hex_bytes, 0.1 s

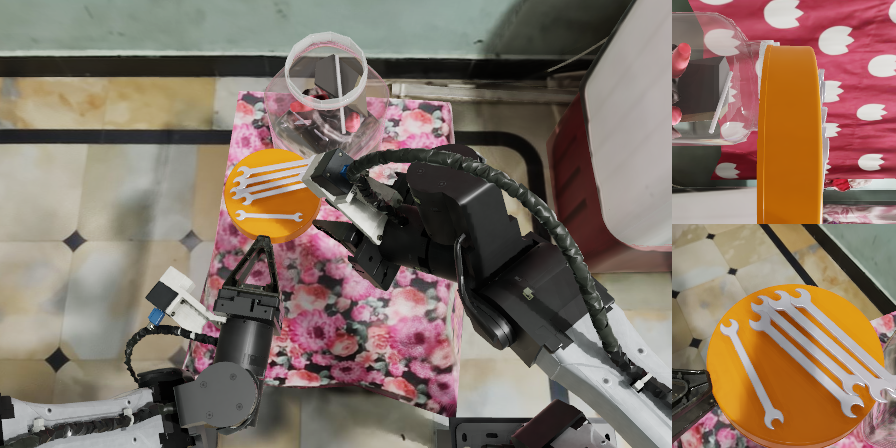R -13 598 209, -73 55 40, 48 0 88, 26. L -90 662 191, 15 3 99, 2 -100 3, 19. Camera 919, -1 95 32, 100 1 0

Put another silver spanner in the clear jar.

7FA7FC880806808805B6C800800800800800800FFF
